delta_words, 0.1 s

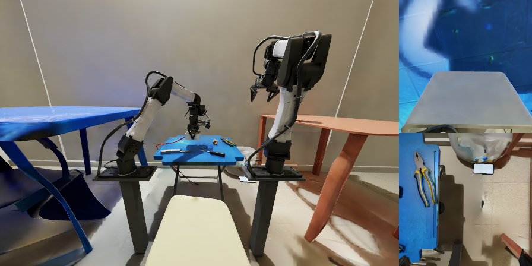R 361 -17 689, 0 88 47, 100 0 0, 92. L -40 224 750, -1 100 -2, -19 -2 -98, 59. Camera 301, 0 26 97, 100 0 0

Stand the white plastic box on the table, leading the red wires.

R right 0 L left 39 up 10 away 17 cw 5 close 41
